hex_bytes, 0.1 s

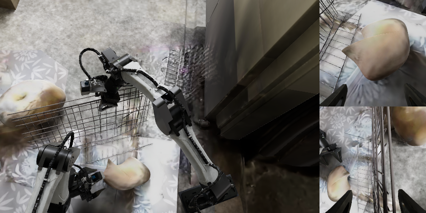R -90 965 402, -48 82 -32, -29 19 94, 69. L -83 1179 123, 70 62 36, 46 -1 -89, 84. Camera 1273, 14 91 38, 99 -16 0

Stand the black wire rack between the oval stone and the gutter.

80080E7FF800800800B5780080080080080080019C
